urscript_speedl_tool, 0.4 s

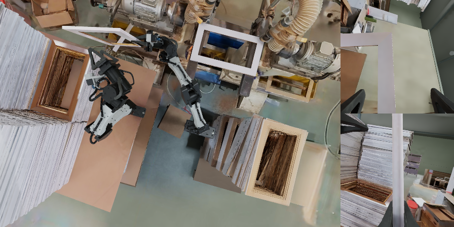R -152 951 387, -93 -35 -2, 6 -22 97, 12. L -269 777 264, -59 -13 79, -12 -96 -25, 93. Camera 1349, 3 100 2, 100 -3 0

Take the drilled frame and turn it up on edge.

speedl(in_tool([0.001, -0.001, 0.000, -0.02, 0.00, -0.01]), a=5) # right
rq_move(255) # right
speedl(in_tool([-0.001, 0.000, 0.001, -0.01, -0.01, 0.00]), a=5) # left
rq_move(0) # left
